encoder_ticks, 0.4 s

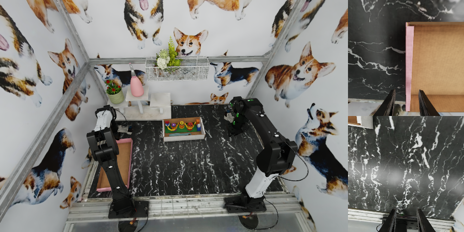R joints 4 102 102 -90 0 -6, 320 -276 193, -1 1 -100, 19 -98 -1, 28. L joints 18 129 111 -73 0 103, 412 433 71, -2 0 -100, -100 -7 2, 31. Camera -121 78 895, 65 -3 -76, -4 -100 0
2097,3213,3207,1026,2044,1979,28,2248,3516,3307,1215,2047,3221,31

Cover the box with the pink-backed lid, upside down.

2097,3213,3207,1026,2044,1979,27,2249,3503,3259,1262,2050,3218,45
